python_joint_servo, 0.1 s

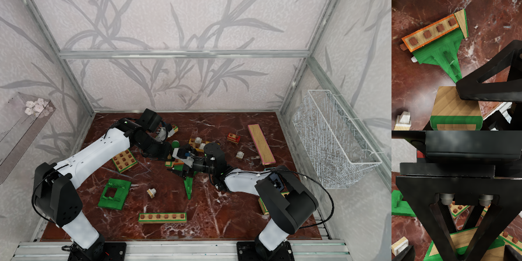R joints 37 94 40 40 -34 -23, 293 35 192, 30 94 -18, 93 -25 27, 82. L joints -31 98 87 -58 22 -15, 300 49 191, 8 -49 -87, -36 -82 43, 31. Camera -130 -57 876, 64 0 -77, 0 -100 -1
right.servo_j([0.643, 1.637, 0.706, 0.705, -0.599, -0.406])
right.gripper.move(0.082)
left.servo_j([-0.542, 1.708, 1.513, -1.014, 0.388, -0.264])
left.gripper.move(0.031)

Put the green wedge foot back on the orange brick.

right.servo_j([0.650, 1.637, 0.710, 0.713, -0.570, -0.401])
left.gripper.move(0.000)
